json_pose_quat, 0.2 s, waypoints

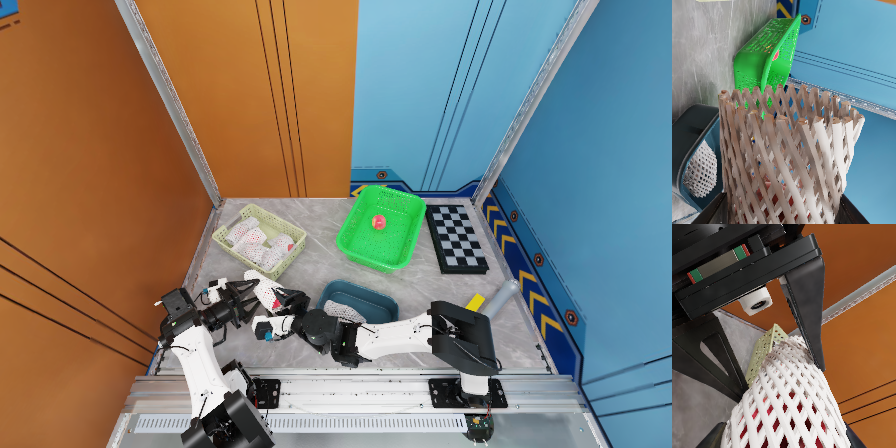R 182 216 202, 61 78 -10, 52 -31 79, 59. L 210 263 197, 68 -71 -20, 30 3 95, 59. Camera -135 50 879, 65 0 -76, 0 -100 0
{"right": {"position": [0.182, 0.216, 0.202], "rotation": [0.005, 0.453, 0.586, 0.672], "gripper": 0.059}, "left": {"position": [0.210, 0.263, 0.197], "rotation": [0.612, 0.678, 0.373, 0.165], "gripper": 0.059}}

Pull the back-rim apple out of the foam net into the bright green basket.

{"right": {"position": [0.172, 0.218, 0.198], "rotation": [-0.003, 0.443, 0.599, 0.667], "gripper": 0.017}, "left": {"position": [0.211, 0.264, 0.196], "rotation": [0.610, 0.680, 0.369, 0.171], "gripper": 0.018}}
